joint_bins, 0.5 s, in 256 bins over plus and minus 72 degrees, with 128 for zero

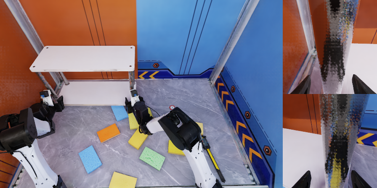R joints 39 132 70 54 18 2, 498 24 104, 93 34 -14, 34 -94 0, 64. L joints 26 124 53 63 22 4, 505 480 104, 99 7 -14, 7 -100 -1, 65. Camera -75 -26 810, 65 -1 -76, -2 -100 0

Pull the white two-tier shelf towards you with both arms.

128 128 128 128 128 128 169 128 128 128 128 128 128 170
